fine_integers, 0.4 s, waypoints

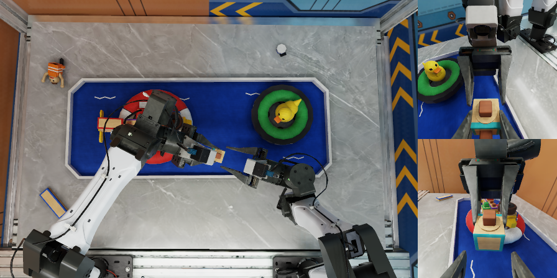R 322 -65 129, 29 96 -4, 95 -29 10, 49. L 331 -24 160, -23 -87 -43, -94 31 -11, 31. Camera 301 -10 860, 10 -1 -100, 1 -100 1
32173,-6524,12889,-14194,-11598,-14699,4919,33076,-2404,16020,11897,-17694,8902,3060

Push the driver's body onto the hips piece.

32423,-4998,14340,-14794,-11941,-14629,4865,32968,-2473,16465,11739,-17632,9005,0
